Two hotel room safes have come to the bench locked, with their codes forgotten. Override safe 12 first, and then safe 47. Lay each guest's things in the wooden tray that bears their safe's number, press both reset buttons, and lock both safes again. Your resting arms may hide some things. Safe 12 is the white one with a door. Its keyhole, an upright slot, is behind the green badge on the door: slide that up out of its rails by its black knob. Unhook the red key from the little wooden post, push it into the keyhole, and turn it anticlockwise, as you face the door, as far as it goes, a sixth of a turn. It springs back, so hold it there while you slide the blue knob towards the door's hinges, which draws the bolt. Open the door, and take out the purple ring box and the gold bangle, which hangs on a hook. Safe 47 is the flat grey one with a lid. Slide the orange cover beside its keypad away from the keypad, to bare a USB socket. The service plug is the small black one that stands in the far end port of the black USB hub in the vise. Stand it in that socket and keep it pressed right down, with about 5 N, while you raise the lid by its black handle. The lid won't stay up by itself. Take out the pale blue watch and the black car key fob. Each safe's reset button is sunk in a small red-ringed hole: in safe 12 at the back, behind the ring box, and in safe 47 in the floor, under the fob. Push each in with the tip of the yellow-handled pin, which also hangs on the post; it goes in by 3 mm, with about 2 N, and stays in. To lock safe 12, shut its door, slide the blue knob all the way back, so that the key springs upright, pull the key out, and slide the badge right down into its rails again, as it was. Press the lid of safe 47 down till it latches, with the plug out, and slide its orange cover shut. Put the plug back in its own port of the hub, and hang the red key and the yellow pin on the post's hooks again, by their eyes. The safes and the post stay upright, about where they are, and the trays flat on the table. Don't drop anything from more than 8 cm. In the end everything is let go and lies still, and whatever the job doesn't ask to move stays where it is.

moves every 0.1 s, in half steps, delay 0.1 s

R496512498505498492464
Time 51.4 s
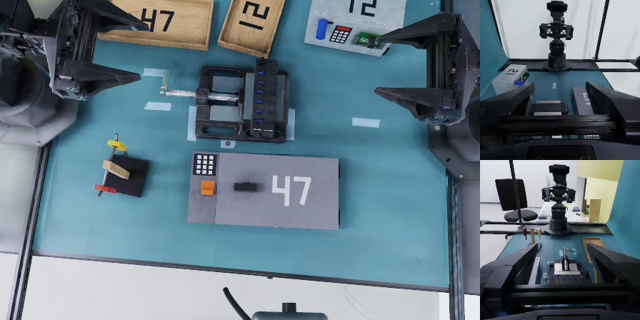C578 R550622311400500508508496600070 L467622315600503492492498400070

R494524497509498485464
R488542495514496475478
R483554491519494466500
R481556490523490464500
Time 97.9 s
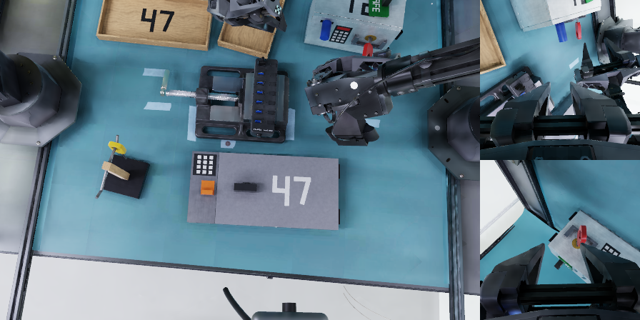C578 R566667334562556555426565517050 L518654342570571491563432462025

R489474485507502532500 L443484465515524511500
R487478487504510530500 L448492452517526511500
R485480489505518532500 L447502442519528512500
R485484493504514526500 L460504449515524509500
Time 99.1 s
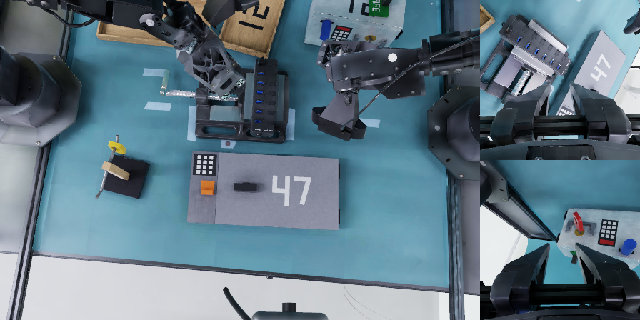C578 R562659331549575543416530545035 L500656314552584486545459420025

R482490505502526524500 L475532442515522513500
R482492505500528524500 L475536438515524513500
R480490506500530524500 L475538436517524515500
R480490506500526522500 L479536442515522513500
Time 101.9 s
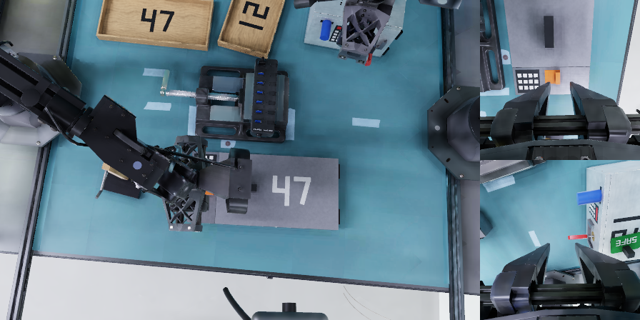C578 R552656338510600500534496594035 L485673271526596499496500400025

R482500520503548514500
R484500521503550512500
R484502521503550510500
R484504521503548508500
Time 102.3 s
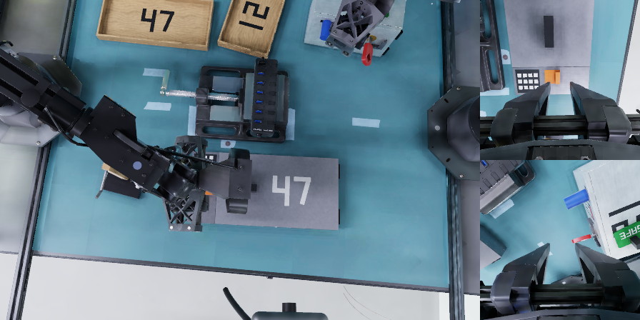C578 R551656340505600500559497581035 L485673271526597499496500400025

R484506519502548506500
R484508521502548504500
R484508523502548504500
R480506526502548504500
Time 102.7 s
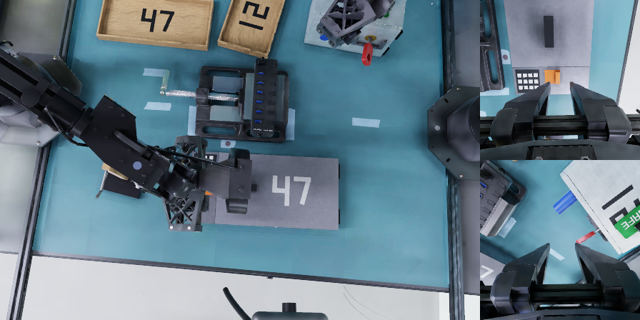C578 R550657342504600499579497561035 L485673271526597499496500400025

R478504526504550506500
R478504526504548506500
R478504526502548506500
R478504528504548504500
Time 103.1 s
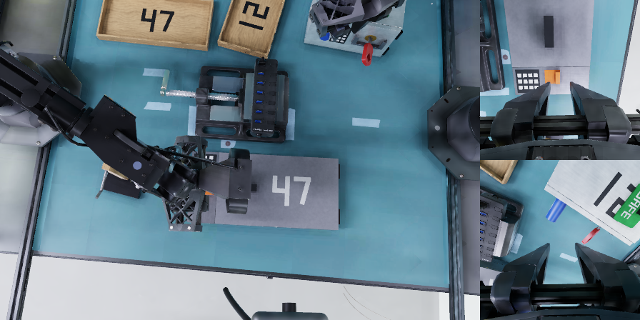C578 R549659344504600499593497536035 L485673271526597499496500400025

R480504528504550504500
R478504528504546504500
R480504528504546506500
R482502524504532506500
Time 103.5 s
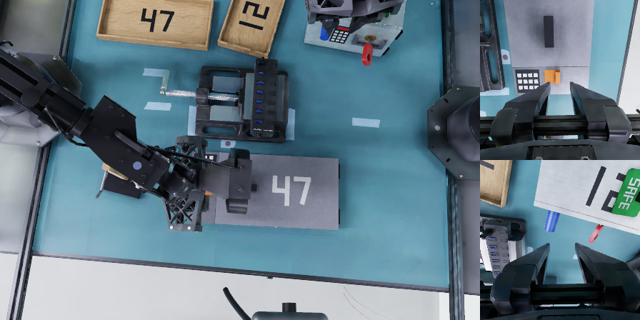C578 R548661346504600498600496509035 L485673271526597499496500400025

R482502524502530506500
R482502526502536504500
R482502524502534504500
R484500521504526504500
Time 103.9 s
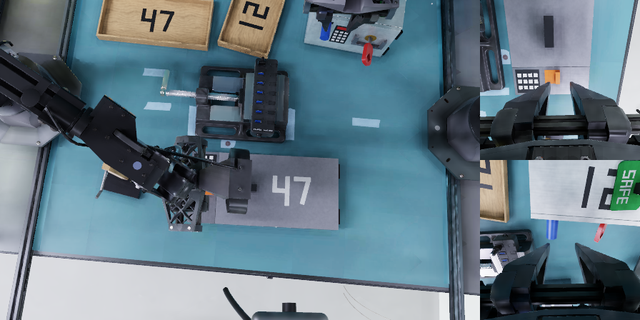C578 R547662348504600498599496490035 L485673271526597499496500400025

R485498517504514504500
R485496515504508504500
R487496513502506504500
R487496513502506506500
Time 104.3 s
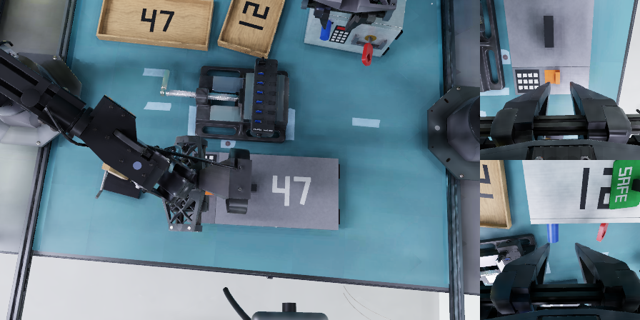C578 R546662349504600498599496483035 L485673271526597499496500400025

R487496513502506506500
R489496511
R493498507
R496500504
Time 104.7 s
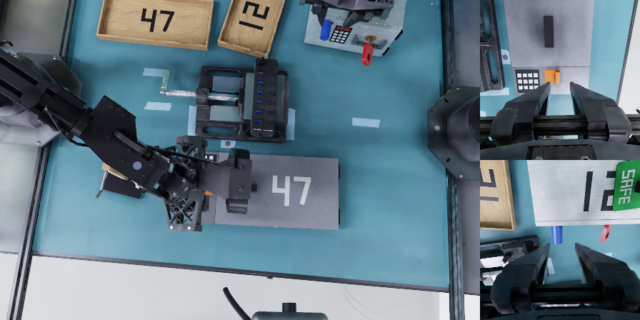C578 R545662350502600499598498481035 L485673271526597499496500400025

hold
hold
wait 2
R496516498
R492530499
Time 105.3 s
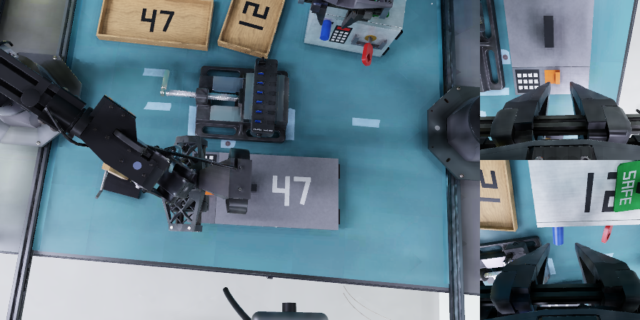C578 R544662351501600499598499481035 L485673271526597499496500400025

R496528496
R500528494
R501528492
R501530492
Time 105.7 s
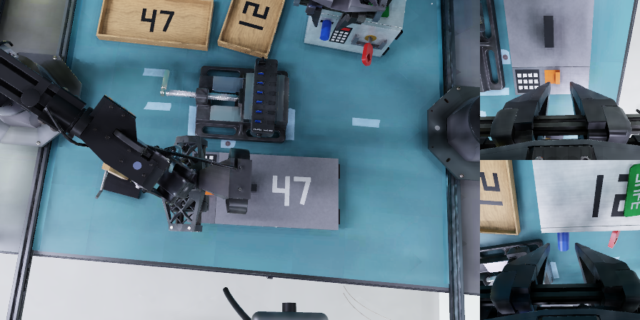C578 R543665352500600500598500480035 L485673271526597499496500400025

R503526492
R505524490
R505524490
R505524490
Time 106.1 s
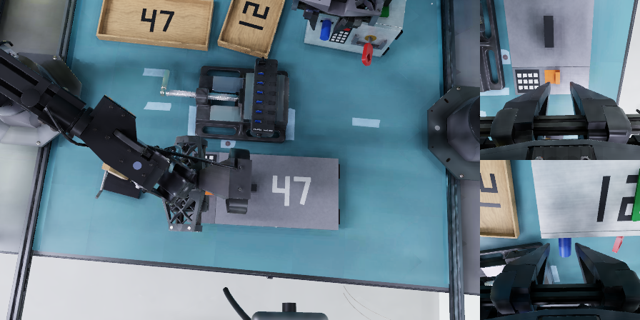C578 R543669352500600500598500480035 L485673271526597499496500400025

R505520492
R505514490
R505510490
R505508492
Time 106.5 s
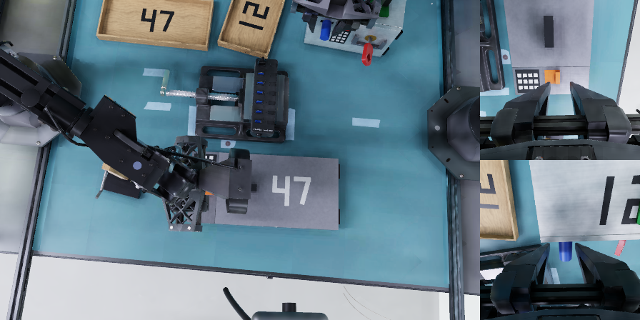C578 R542671352500600500598500480035 L485673271526597499496500400025

R507508489
R507508489
R503506492
R502502494
